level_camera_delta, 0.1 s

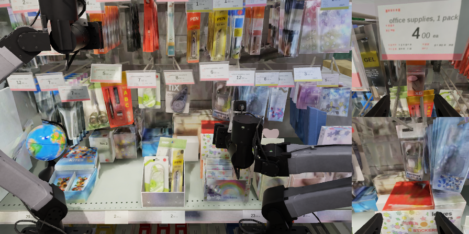R 167 343 724, 3 1 100, 100 7 -3, 70. L -245 61 748, -3 1 100, 100 1 3, 59. Camera 609, 0 39 92, 100 1 0

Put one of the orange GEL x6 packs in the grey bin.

R540495512505504493499 L503470519501503499501
